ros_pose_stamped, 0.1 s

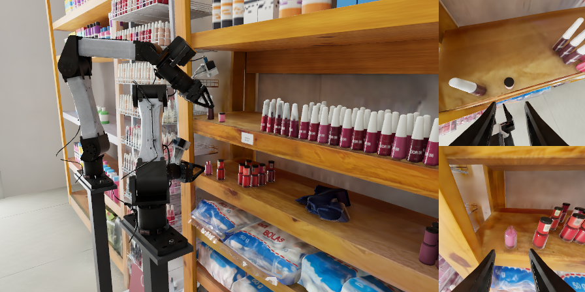R 315 71 40, 99 9 -8, 9 -100 3, 55. L 320 6 273, 73 -20 -66, -27 -96 0, 47. Camera -273 -844 379, 59 78 -23, 80 -60 0
right_pose: {position: {x: 0.3153, y: 0.0714, z: 0.0401}, orientation: {x: -0.734, y: -0.042, z: -0.678, w: 0.022}}
right_gripper: {position: 0.0553}
left_pose: {position: {x: 0.3203, y: 0.0062, z: 0.2728}, orientation: {x: 0.902, y: -0.123, z: 0.411, w: 0.054}}
left_gripper: {position: 0.0468}

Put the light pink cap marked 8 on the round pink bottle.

right_pose: {position: {x: 0.3169, y: 0.0717, z: 0.0395}, orientation: {x: -0.734, y: -0.044, z: -0.677, w: 0.021}}
right_gripper: {position: 0.0564}
left_pose: {position: {x: 0.3203, y: 0.0062, z: 0.2728}, orientation: {x: 0.902, y: -0.123, z: 0.411, w: 0.053}}
left_gripper: {position: 0.0474}
